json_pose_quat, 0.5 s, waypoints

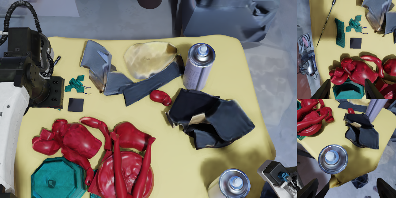R 214 -229 201, 51 46 -73, 71 -70 6, 93. L 414 256 156, 21 0 -98, 1 -100 0, 53. Camera 107 8 953, 36 1 -93, 3 -100 0
{"right": {"position": [0.214, -0.229, 0.201], "rotation": [0.117, -0.854, -0.367, -0.351], "gripper": 0.093}, "left": {"position": [0.414, 0.256, 0.156], "rotation": [0.001, -0.995, -0.005, -0.103], "gripper": 0.053}}

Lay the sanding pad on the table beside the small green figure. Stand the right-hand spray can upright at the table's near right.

{"right": {"position": [0.208, -0.244, 0.251], "rotation": [0.153, -0.849, -0.378, -0.335], "gripper": 0.094}, "left": {"position": [0.377, 0.260, 0.168], "rotation": [0.001, -0.998, 0.004, -0.064], "gripper": 0.054}}
